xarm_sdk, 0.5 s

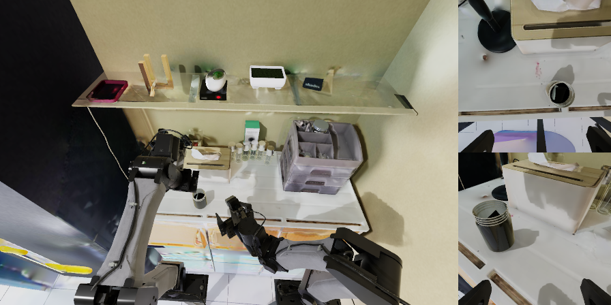R 236 58 66, 79 53 -32, 56 -83 2, 88. L 266 221 194, 44 0 -90, -2 -100 -2, 92. Camera -96 41 774, 66 3 -75, 5 -100 1
right.set_servo_cartesian([236.4, 57.6, 65.5, 175.7, -71.1, 38.3])
right.set_gripper_position(816)
left.set_servo_cartesian([265.8, 221.1, 194.5, -178.9, -26.2, -1.8])
left.set_gripper_position(847)

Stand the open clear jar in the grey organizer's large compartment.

right.set_servo_cartesian([249.9, 140.0, 82.4, 178.7, -76.8, 46.3])
right.set_gripper_position(812)
left.set_servo_cartesian([273.3, 285.7, 252.6, -181.2, -25.6, 5.0])
left.set_gripper_position(846)
